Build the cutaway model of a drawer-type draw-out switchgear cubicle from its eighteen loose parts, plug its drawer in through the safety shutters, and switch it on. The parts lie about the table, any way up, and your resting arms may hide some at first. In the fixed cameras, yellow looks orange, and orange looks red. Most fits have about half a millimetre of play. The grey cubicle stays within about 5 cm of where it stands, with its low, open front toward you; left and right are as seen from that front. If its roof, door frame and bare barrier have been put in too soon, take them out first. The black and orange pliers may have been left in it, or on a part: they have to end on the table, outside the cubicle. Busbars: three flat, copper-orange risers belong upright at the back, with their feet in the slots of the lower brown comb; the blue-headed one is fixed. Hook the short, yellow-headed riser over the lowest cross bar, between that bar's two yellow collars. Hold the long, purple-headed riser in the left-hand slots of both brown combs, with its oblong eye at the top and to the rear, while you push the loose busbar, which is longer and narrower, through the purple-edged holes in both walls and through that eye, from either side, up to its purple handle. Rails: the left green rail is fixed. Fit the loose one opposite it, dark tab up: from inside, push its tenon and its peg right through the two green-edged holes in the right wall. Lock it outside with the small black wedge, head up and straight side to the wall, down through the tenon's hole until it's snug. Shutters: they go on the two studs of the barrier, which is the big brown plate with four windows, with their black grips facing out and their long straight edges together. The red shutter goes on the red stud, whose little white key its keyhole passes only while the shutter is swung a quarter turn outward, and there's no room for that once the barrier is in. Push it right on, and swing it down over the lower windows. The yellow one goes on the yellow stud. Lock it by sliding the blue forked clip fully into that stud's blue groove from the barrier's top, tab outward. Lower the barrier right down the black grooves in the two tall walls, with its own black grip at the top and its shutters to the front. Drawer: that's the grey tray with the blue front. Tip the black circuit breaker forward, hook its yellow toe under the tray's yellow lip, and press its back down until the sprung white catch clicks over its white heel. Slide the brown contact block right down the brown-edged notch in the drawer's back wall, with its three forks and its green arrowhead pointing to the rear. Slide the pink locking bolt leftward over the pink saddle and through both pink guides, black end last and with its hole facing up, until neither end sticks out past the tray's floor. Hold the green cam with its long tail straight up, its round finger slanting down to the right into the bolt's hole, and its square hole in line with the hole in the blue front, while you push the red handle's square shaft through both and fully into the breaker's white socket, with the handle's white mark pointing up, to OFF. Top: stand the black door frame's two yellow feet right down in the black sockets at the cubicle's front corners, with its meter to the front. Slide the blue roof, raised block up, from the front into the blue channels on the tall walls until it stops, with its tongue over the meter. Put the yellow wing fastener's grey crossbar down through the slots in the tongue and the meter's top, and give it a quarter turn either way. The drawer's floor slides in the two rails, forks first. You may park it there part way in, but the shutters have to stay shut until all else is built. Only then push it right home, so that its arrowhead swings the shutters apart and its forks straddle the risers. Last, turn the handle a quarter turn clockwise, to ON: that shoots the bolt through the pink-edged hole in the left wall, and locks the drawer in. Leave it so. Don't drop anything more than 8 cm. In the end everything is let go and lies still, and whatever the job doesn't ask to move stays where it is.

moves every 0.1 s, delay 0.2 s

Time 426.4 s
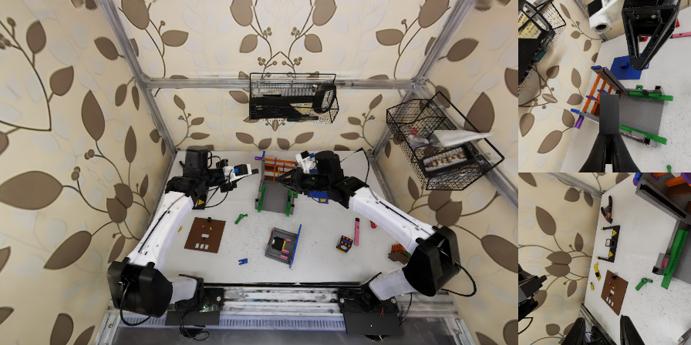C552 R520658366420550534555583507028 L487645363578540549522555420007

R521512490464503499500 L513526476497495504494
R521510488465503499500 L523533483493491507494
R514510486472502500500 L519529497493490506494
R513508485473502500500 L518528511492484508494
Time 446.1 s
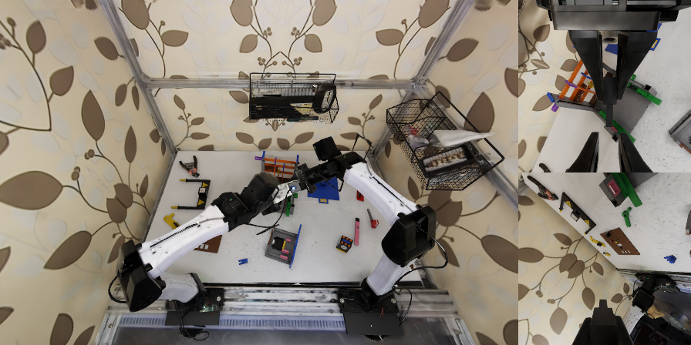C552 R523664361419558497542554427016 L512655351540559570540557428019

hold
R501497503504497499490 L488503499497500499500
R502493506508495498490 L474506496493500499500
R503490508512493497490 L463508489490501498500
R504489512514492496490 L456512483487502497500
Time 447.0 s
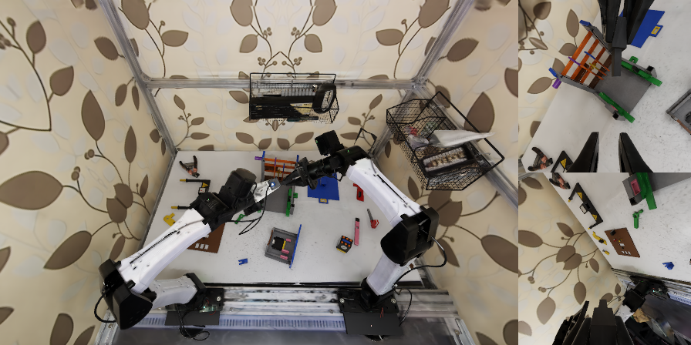C552 R523657362420559498550566444016 L495655349540564565546547425019

R509515517514491492490 L470521462483506492500
R509516518515491492490 L471520461483505489500
R508516518514492493490 L477519464484505489500
R509519518515490492490 L481515471487505485500
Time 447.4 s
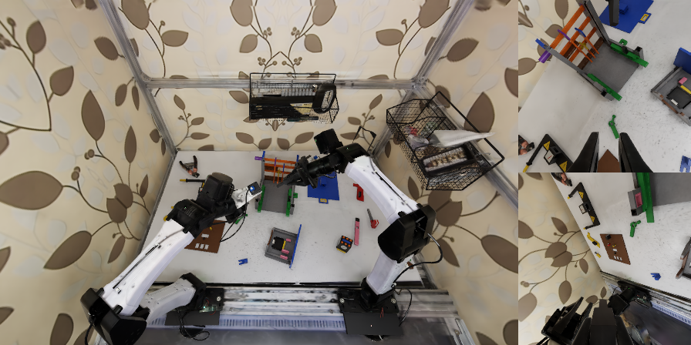C552 R524658364422563498557570458016 L483659343544569558550535421019

R510520519518488491490 L483510481490504481500
R511521521520487490490 L482505486493502477500
R511522521520486490490 L485499488497503474500
R511521520519487491490 L483499493499505477500
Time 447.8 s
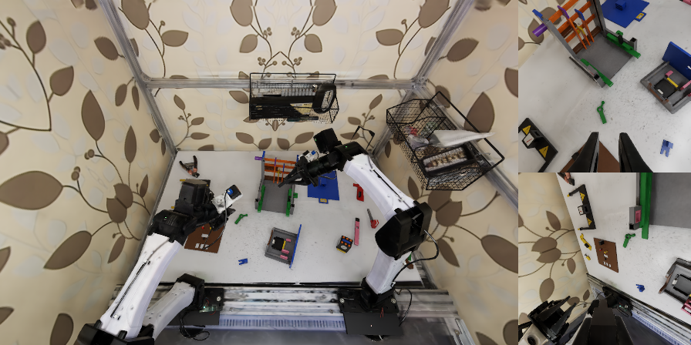C552 R525661367426567500566573480016 L470662338551567555560518422019

R510520519517487491490 L480502498501507480500
R510519518515489492490 L479505502502508483500
R510520518515488492490 L478506502503508484500
R511520518516488491490 L477504502506506484500
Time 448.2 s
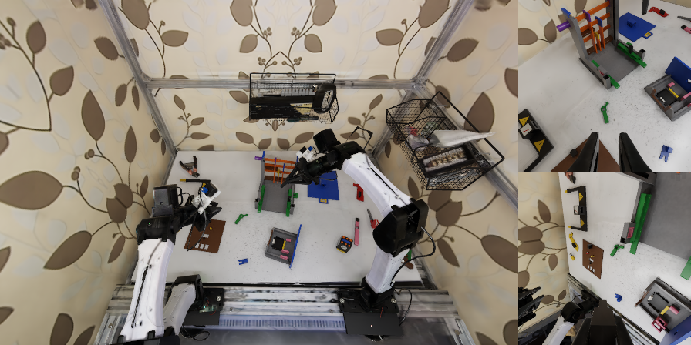C552 R527664370429571502571570503016 L458662340557557559568508427019

R510518517513490492490 L484499499507506486500
R510519517514488492490 L498495495507507490500
R511520518515486491490 L508494493506508492500
R513522519517485490490 L511494493504507494500
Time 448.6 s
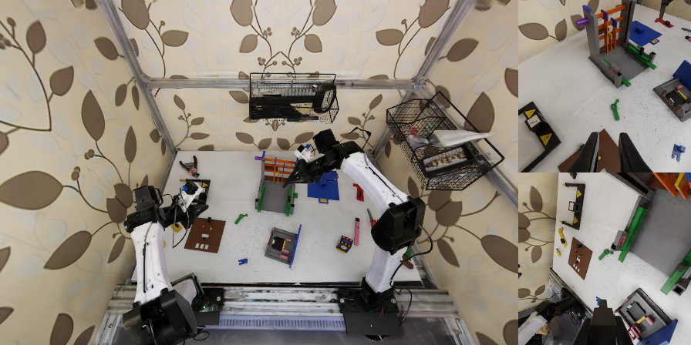C552 R528667372433574504572565522016 L448665343562550561569502428019

R513523519517483490490 L509495494503505494500
R514524518517483489490 L508496495502504494500
R514524518517482489490 L507496495501504494500
R514524517517481489490 L507498495501503495500
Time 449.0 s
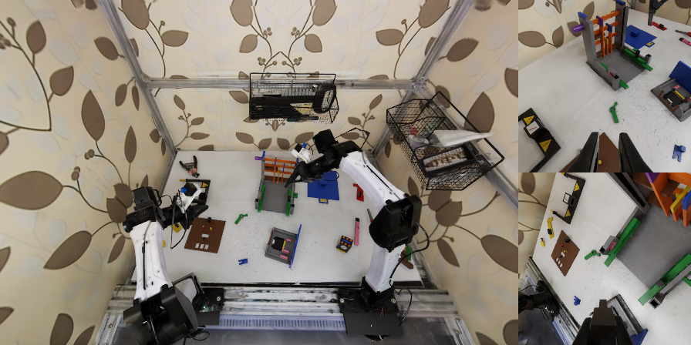C552 R530670375436577506570555545016 L449664343564548560566504425019

R514523517517481489490 L505499496500502496500
R514523517517481489490 L503500498
R515524517516480489490 L501502499
R515525517516480489490 L500502499
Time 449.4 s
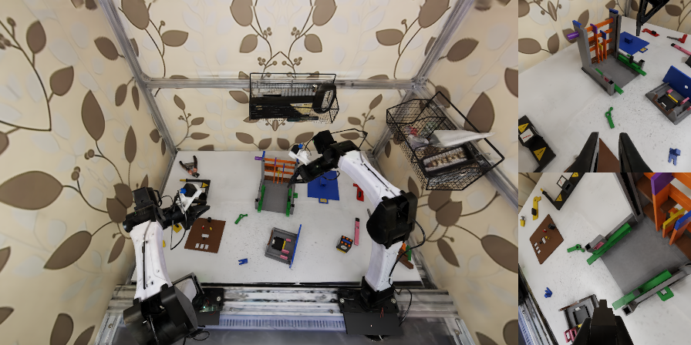C552 R532674377441580508563539567016 L451663342568544558564502423019

R515526517515480489490 L500502500
R515529515515480489490
R515531515514479489490
R515537515514479489490
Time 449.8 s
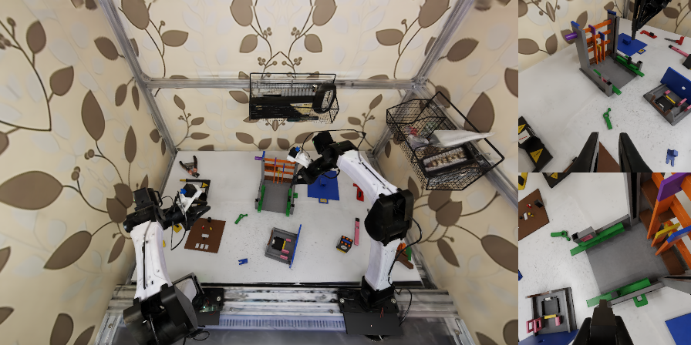C552 R534679379446583510549522585016 L451663341569544558564501423019

R516544515513480489490
R514539512508485491490
R512538511506488492490
R510534511505490494490
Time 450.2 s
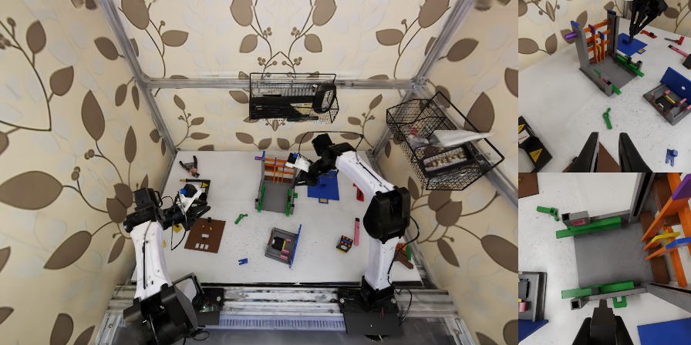C552 R537686381450586511531506595016 L451663341569544558564501423019

R510534509504491494490
R510533508503493494490
R510529507501496495490
R508527505499498496490
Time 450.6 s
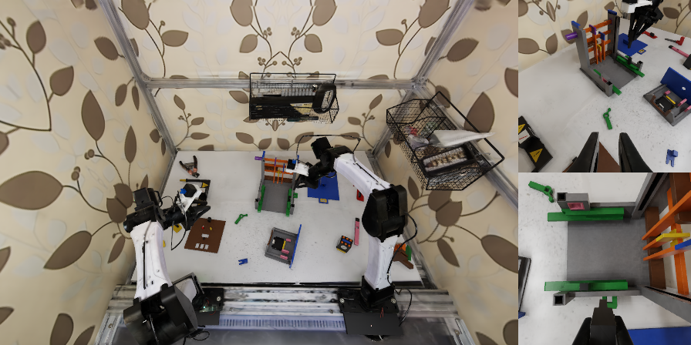C552 R538691382451586512520497598016 L451663342568544558564501423019

R507526505498500496490
R506527505497501497490
R506529504496501497490
R505529503496502497490
